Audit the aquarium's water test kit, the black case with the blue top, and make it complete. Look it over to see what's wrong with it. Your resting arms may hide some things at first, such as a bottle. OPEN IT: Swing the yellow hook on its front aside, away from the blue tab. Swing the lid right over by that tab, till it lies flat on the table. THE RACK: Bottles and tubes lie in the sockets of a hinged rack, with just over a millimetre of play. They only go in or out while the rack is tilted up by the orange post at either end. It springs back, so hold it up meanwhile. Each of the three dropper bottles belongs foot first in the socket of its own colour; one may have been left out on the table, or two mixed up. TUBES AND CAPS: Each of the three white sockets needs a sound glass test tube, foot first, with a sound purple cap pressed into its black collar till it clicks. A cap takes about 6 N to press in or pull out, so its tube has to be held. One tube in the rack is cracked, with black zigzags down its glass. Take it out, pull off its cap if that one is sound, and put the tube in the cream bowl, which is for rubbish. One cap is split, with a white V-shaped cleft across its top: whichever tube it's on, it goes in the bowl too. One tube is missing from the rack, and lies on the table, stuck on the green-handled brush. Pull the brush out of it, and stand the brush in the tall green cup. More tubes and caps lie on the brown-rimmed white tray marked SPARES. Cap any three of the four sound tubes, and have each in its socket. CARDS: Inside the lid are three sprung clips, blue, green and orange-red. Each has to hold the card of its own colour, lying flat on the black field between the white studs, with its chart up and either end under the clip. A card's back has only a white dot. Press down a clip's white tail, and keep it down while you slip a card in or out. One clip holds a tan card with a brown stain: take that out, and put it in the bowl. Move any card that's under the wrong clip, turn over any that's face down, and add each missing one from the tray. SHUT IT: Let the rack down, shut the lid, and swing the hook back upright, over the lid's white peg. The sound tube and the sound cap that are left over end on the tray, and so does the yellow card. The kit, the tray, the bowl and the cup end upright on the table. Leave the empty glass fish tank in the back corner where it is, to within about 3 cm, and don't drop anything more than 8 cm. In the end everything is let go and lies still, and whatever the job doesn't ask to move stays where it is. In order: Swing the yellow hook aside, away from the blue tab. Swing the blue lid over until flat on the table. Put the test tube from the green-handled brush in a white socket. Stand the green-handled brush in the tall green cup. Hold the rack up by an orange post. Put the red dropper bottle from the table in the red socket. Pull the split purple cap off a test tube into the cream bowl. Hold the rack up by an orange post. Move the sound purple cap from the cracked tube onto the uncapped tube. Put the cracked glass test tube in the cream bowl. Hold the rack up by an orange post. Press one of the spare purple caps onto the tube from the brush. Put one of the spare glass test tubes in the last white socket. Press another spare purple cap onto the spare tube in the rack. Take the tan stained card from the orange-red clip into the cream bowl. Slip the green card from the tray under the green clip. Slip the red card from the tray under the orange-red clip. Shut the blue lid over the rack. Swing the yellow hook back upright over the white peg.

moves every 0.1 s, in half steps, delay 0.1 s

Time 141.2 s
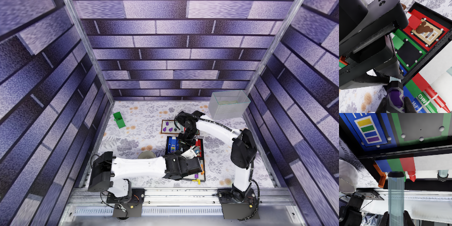C550 R518689338468588466591519463016 L518680330515569570558552437021

R503522524505500496490 L492488494501504507490
R496510512 L493490496
R490498497 L496490498
R489492495 L498492499
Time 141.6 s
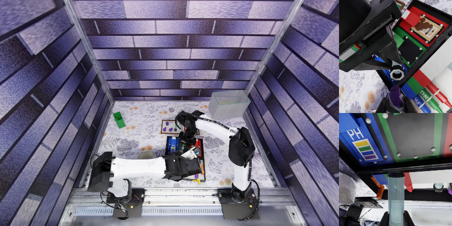C550 R520693342471591469591516462016 L517679330514570570554554436021

R491492495 L500494500
R492494494
R495496493
R495498493
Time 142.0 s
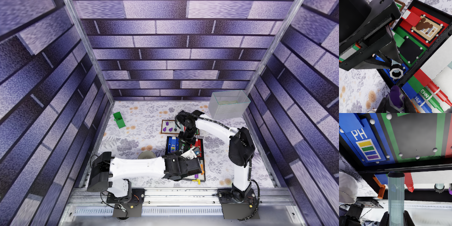C550 R520692343471591470591517463016 L517678329514570570554554436021

R495498493
R496498494
R498498495
hold
